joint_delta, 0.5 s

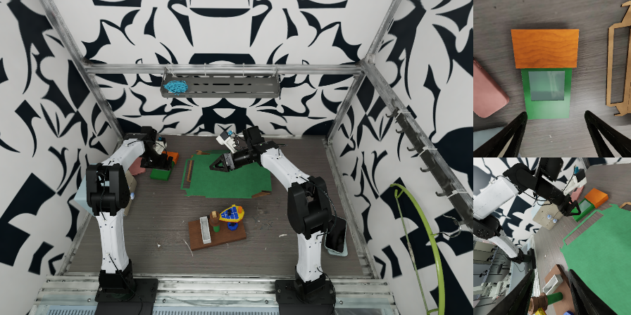R joints 23 115 97 -35 -60 2, 386 15 225, -6 91 -40, 64 -27 -72, 49. L joints -1 130 109 -55 4 7, 496 288 61, 22 -6 -97, -14 -99 3, 89. Camera -114 -63 914, 62 0 -78, 1 -100 1

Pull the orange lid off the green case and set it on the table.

R499498498504497497499 L506500487549492512501
